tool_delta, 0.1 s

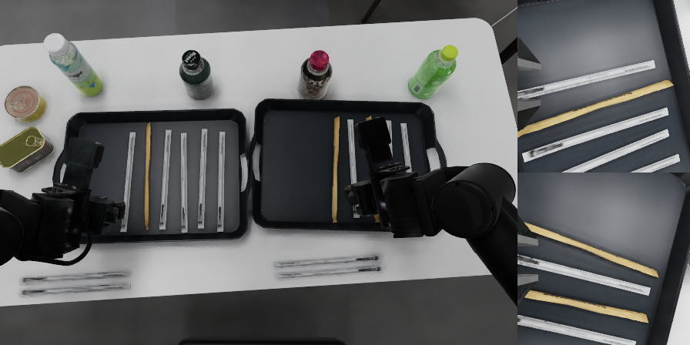R 195 797 182, -8 95 30, 96 0 26, 29. L -295 797 151, 7 95 30, 97 1 -24, 29. Camera 869, -1 96 26, 100 1 0

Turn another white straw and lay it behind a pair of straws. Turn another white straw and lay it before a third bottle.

R505503503498500510501 L507503502502500491501
